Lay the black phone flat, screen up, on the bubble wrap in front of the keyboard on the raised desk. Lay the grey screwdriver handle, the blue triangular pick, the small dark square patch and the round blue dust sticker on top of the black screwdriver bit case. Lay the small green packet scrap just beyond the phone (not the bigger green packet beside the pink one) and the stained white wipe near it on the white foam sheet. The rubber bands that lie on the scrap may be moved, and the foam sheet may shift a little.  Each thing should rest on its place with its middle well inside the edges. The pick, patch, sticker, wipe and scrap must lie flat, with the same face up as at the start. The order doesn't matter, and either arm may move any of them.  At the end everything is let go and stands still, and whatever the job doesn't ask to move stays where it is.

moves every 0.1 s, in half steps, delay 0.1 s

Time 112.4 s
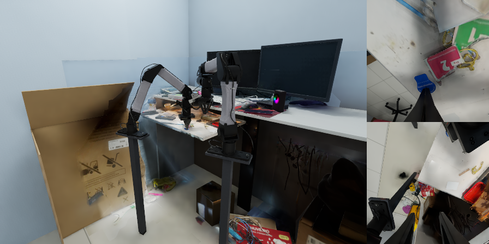C519 R529577523497600502537500593042 L499613552500600498597500525000

L496472502
L499480502502500501540
L499488502502500501540
L497494501502500501527
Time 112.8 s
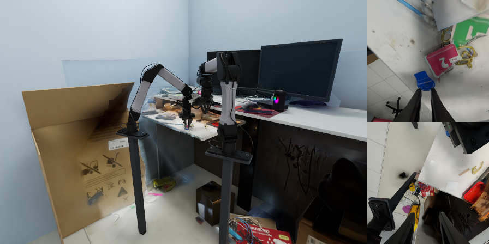C519 R529577523497600502537500593042 L500612552500600498597501525028

L496494502502500501506
L497490505
L498488506
L498486506
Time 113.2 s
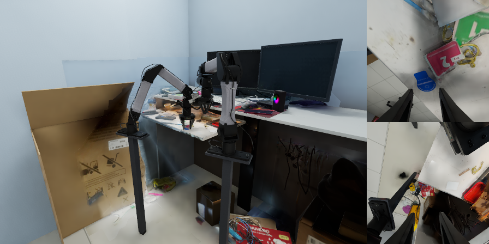C519 R529577523497600502537500593042 L500613551499600497597502525044

L498486506
L498486506
L498488506
L498488506
L498488506
L498488503
L499488502
L501490503
L501490503
L503490502
